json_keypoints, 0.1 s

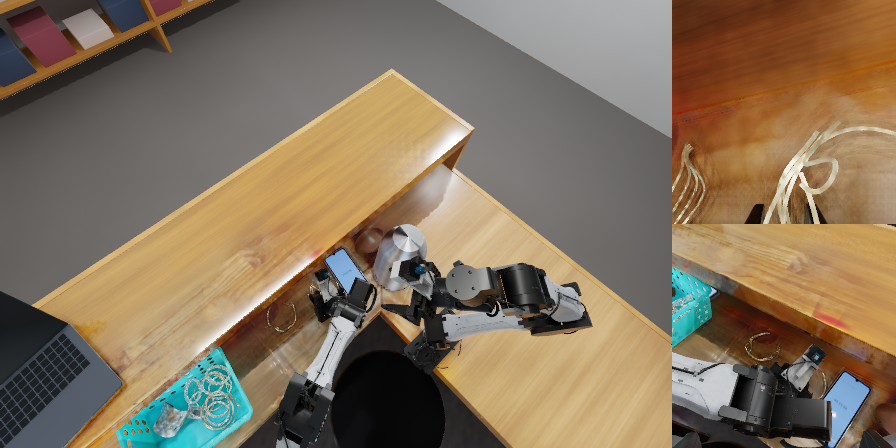R 146 -204 386, 72 47 -52, 54 -84 -1, 79. L 326 -123 33, 77 14 -63, -9 -94 -32, 22. Camera 68 21 1092, 34 -30 -89, -67 -75 0
{"right": {"points": [60.2, -259.6, 447.7, 119.8, -162.2, 386.0, 173.0, -245.1, 385.3]}, "left": {"points": [234.1, -140.2, 108.4, 324.2, -142.9, 26.4, 327.8, -103.3, 39.8]}}

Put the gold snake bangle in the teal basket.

{"right": {"points": [60.3, -259.5, 447.8, 119.6, -161.9, 386.0, 173.3, -245.4, 385.3]}, "left": {"points": [231.0, -138.2, 106.5, 319.1, -136.7, 23.0, 323.0, -102.5, 35.7]}}
